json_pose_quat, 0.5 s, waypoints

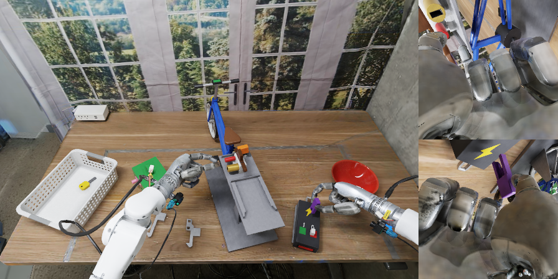R 492 -280 109, 0 71 -71, -100 -1 0, 17, tips -34 -152 236, -34 -181 238, -11 -149 138, 9 -149 135, 27 -154 126. L 562 44 208, 19 -97 -14, 81 24 -54, 22, tips -51 152 232, -51 182 232, -27 152 133, -6 155 129, 17 164 122. Camera 30 38 850, 70 4 -71, 5 -100 0
{"right": {"position": [0.492, -0.280, 0.109], "rotation": [0.271, -0.656, 0.650, 0.271], "gripper": 0.017, "thumb": [-0.034, -0.152, 0.236], "index": [-0.034, -0.181, 0.238], "middle": [-0.011, -0.149, 0.138], "ring": [0.009, -0.149, 0.135], "little": [0.027, -0.154, 0.126]}, "left": {"position": [0.562, 0.044, 0.208], "rotation": [0.369, 0.295, 0.695, -0.542], "gripper": 0.022, "thumb": [-0.051, 0.152, 0.232], "index": [-0.051, 0.182, 0.232], "middle": [-0.027, 0.152, 0.133], "ring": [-0.006, 0.155, 0.129], "little": [0.017, 0.164, 0.122]}}

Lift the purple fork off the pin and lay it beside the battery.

{"right": {"position": [0.492, -0.282, 0.091], "rotation": [0.271, -0.654, 0.650, 0.276], "gripper": 0.000, "index": [-0.034, -0.180, 0.238]}, "left": {"rotation": [0.369, 0.294, 0.696, -0.542], "gripper": 0.024}}
